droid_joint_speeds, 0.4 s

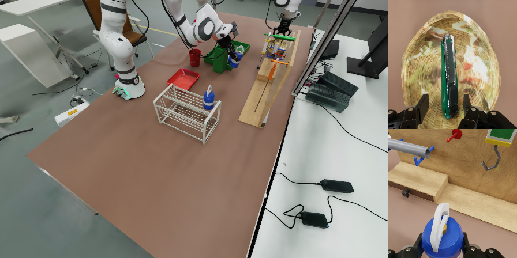R joints 69 20 -38 -126 -38 184 51, 561 -103 199, 62 27 -74, 43 -90 2, 57. L joints -2 43 -4 -80 2 123 -98, 729 493 100, -1 0 -100, 100 6 -1, 54. Camera 814 -1087 757, -30 51 -80, 87 50 -1

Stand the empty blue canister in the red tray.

[0.98, -0.74, -0.84, -0.47, -1.01, -0.55, 0.84, 0.80, 0.00, 0.00, 0.00, 0.00, 0.00, 0.00, 0.00, 0.40]
